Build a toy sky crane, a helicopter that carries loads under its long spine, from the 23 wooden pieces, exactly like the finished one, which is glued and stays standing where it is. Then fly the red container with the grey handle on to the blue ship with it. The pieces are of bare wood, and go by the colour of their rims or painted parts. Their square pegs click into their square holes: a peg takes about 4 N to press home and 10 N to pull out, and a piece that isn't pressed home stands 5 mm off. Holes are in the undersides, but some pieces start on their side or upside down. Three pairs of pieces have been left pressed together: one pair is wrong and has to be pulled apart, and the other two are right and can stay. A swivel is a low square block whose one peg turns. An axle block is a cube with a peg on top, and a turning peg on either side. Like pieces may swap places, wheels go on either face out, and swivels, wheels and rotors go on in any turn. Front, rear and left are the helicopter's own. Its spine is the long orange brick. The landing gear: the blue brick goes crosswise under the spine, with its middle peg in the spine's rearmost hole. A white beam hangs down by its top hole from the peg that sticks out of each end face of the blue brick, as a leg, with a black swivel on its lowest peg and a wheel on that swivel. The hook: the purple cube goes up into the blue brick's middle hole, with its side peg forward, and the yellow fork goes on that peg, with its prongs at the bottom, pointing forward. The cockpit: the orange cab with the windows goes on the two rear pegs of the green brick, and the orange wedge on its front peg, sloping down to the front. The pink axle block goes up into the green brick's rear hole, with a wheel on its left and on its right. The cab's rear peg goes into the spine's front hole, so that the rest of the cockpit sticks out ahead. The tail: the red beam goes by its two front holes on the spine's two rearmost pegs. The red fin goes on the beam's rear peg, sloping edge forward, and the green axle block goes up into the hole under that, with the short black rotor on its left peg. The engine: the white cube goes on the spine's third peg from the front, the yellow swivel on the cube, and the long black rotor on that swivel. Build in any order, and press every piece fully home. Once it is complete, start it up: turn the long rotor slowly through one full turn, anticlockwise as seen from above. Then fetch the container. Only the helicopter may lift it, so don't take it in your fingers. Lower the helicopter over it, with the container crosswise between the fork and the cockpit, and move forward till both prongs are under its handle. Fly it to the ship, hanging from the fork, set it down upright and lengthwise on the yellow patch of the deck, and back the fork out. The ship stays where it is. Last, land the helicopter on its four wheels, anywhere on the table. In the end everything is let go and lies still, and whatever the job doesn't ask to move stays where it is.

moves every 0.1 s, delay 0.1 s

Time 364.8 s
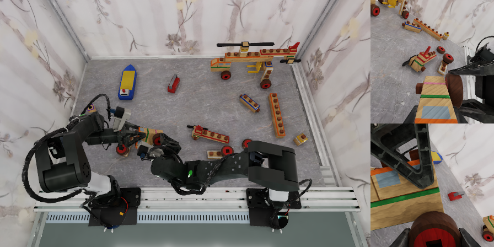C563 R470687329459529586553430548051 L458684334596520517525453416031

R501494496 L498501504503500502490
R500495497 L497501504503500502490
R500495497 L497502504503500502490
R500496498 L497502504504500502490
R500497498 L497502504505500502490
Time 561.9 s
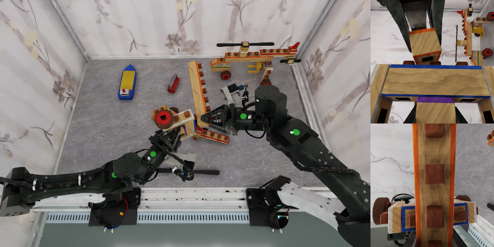C563 R510644325406530518533594513031 L494648322562491578508600506031

R499505502
R499505501
R500505500
R500505500
R500505499
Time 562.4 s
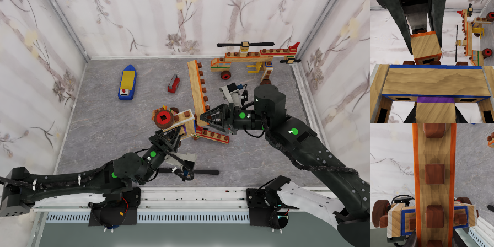C563 R509644326406530519533594513031 L494648322562491578508600506031

R500503499
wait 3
R500501501
R499502502
R499503502
R498504503
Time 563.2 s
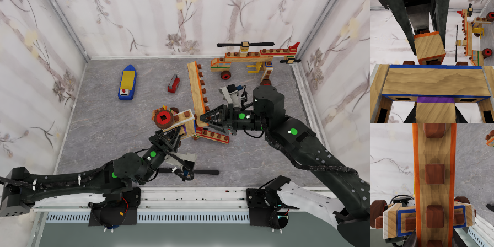C563 R509645326407531518533594512031 L494648322562491578508600506031

R498503503
R498502504
R498502504
R497503504
R497503503
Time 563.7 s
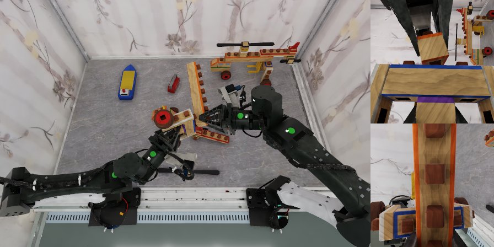C563 R509646326407531519533594512031 L493648322561491579507600506031

R497502501 L502499499
R498502500 L502499499
R498502500 L502499498
R498502500 L502499498
R499502500 L502499498
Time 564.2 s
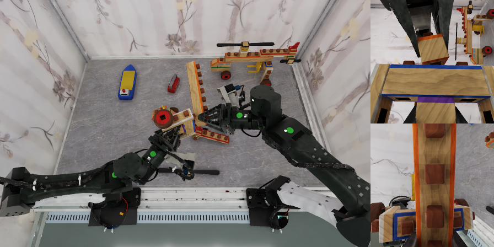C563 R508646327407530519533594513031 L493648323560491579507600506031

R499502500
R499502500
R499502500
R499502500 L501499499
R499502499 L502499499
R499502499 L502499498
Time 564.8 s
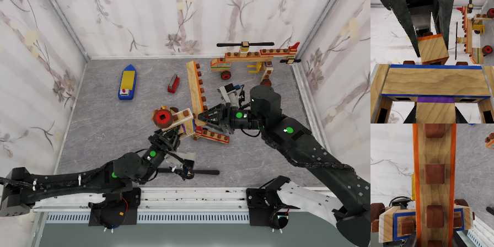C563 R508646327407530519533594513031 L493648323560491580507600506031

R500502499 L502499498
R500502499 L502499498
R500502499 L502499498
R499502498498497501490 L502499498
R498502498497495503490 L501499498
R498502498495491506490 L501498499
R498500497494488509490 L501498498
R498498496493485512490 L502496498
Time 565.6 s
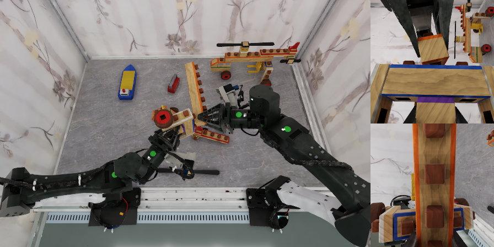C563 R507648328405527514529595511031 L492649323559493580505600505031

R498496495493483513490 L502495498501502498490
R497495494493482514490 L502495498501502498490
R497495494494482514490 L502495498501502498490
R495495489495484510490 L505495497501503498490
R493496484496487506490 L508496497501504499490
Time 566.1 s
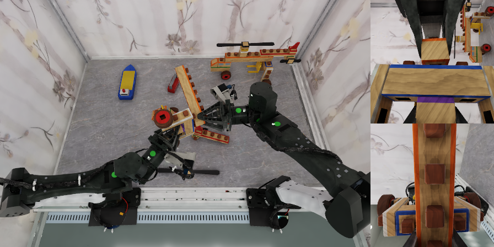C563 R506648328401511494511599507031 L492649323560492580506600505031

R494496484497491503490 L508496497501504499490
R494498484497492501490 L509497497500504499490
R495500487497491500490 L506497498
R495500488497488499490 L506497499
R495500488499491496490 L506497499
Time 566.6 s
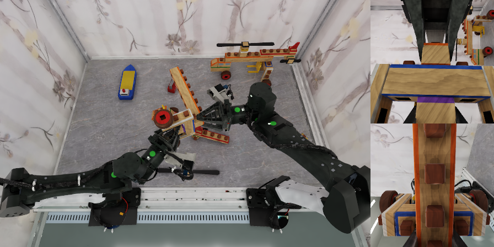C563 R505648327401508490508599507031 L493648323561491579507600506031

R496498486500495493490 L507496498500503498490
R498499484499499496490 L508496496500504499490
R498501484498503500490 L508498496500504500490
R498504485496500504490 L508500497500503501490
R496505487494497507490 L506500498
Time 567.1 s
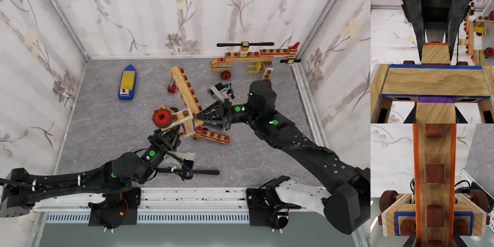C563 R506647327401510492509599508031 L493648322561490578508599506031

R494503489494490504490 L505499499
R493500489495485501490 L505497499
R494497488498486495490 L505496499499502498490
R495495487500489491490 L506495498499502497490
R497496485500496492490 L507495497500503497490
